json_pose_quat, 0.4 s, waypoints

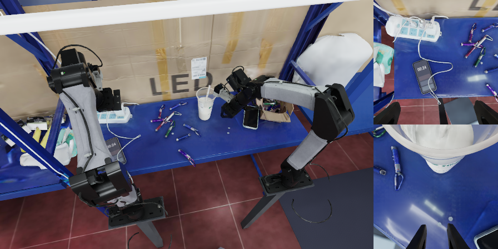R 318 -127 117, 32 29 -90, 58 -81 -5, 28. L 273 346 310, 49 -2 -87, -2 -100 1, 92. Camera -248 159 815, 61 -12 -79, -19 -98 -1
{"right": {"position": [0.318, -0.127, 0.117], "rotation": [0.092, -0.931, -0.293, -0.198], "gripper": 0.028}, "left": {"position": [0.273, 0.346, 0.310], "rotation": [0.008, 0.968, -0.011, 0.251], "gripper": 0.092}}

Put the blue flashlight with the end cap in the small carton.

{"right": {"position": [0.302, -0.051, 0.102], "rotation": [0.146, -0.809, -0.540, -0.180], "gripper": 0.033}}
